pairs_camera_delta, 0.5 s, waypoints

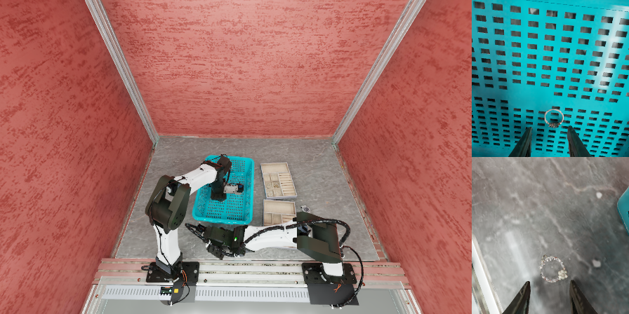R -97 368 809, -48 37 80, 42 -70 58, 42. L -72 194 932, 9 60 80, 2 80 -60, 37. Camera 880, 0 -63 -77

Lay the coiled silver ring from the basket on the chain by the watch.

R: position x=-14 y=-6 z=+3 rotation rx=+1.8 ry=-2.5 rz=+3.4 grip=-1 | L: position x=+1 y=+6 z=+6 rotation rx=-0.2 ry=+0.3 rz=+0.2 grip=+1
